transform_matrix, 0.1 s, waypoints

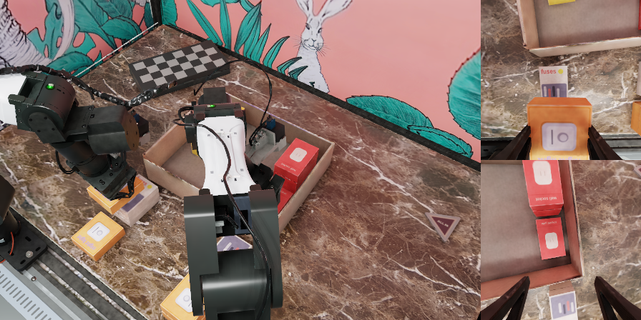R 323 -98 125, 38 -19 -90, -10 -98 16, 83. L 177 123 131, 28 -1 -96, -6 -100 -1, 62. Camera -98 -377 813, 52 39 -76, 60 -80 0
right matrix: 0.918 -0.100 0.384 0.323 -0.028 -0.981 -0.190 -0.098 0.396 0.164 -0.904 0.125; gripper: 0.083
left matrix: 0.958 -0.058 0.280 0.177 -0.059 -0.998 -0.007 0.123 0.280 -0.010 -0.960 0.131; gripper: 0.062

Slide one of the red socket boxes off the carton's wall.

right matrix: 0.956 -0.027 0.292 0.368 0.040 -0.975 -0.220 -0.089 0.290 0.221 -0.931 0.118
left matrix: 0.956 0.049 0.290 0.110 0.045 -0.999 0.018 0.137 0.290 -0.004 -0.957 0.122; gripper: 0.055
